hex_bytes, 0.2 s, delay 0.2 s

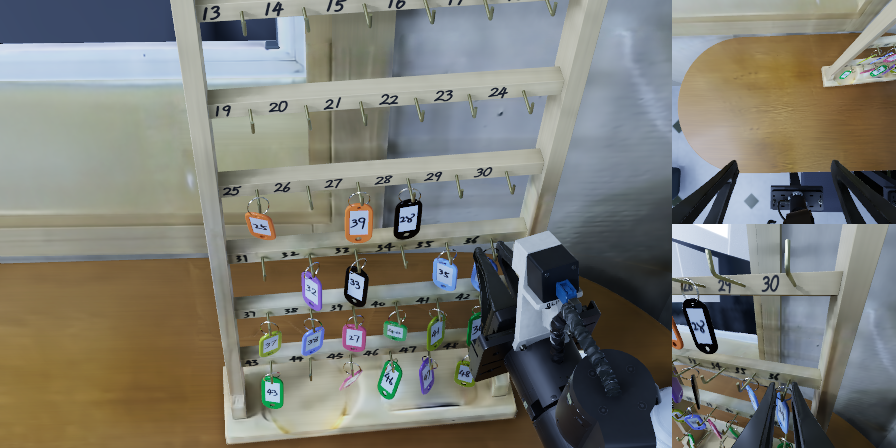R 137 675 496, -32 -9 94, 95 -3 32, 17. L -275 628 275, -1 88 48, 100 1 1, 93. Camera 949, 1 78 62, 100 -1 0

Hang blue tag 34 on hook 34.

81B7F67FF7FB74D823DB0800800800800800800000
